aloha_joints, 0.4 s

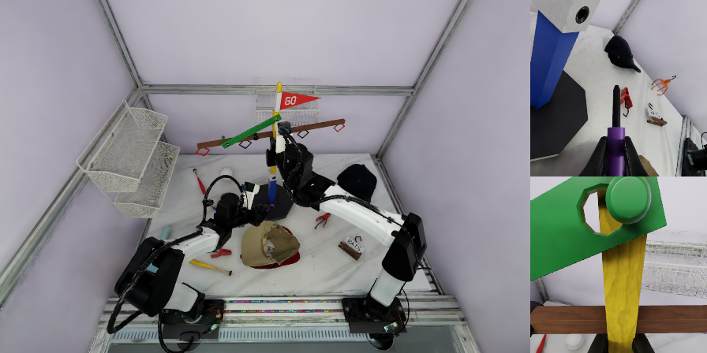R joints 47 101 92 9 33 0, 435 29 394, 97 25 -2, 25 -97 1, 18. L joints -26 81 33 28 32 -26, 310 48 163, 47 -83 -30, -60 -55 58, 16. Camera -130 74 885, 64 -2 -77, -1 -100 1
[-0.451, 1.422, 0.583, 0.482, 0.555, -0.451, 0.17, 0.819, 1.758, 1.603, 0.149, 0.573, 0.000, 0.20]

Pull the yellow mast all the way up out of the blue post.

[-0.669, 1.416, 0.576, 0.699, 0.089, -0.907, 0.10, 0.818, 1.757, 1.604, 0.173, 0.562, -0.001, 0.15]
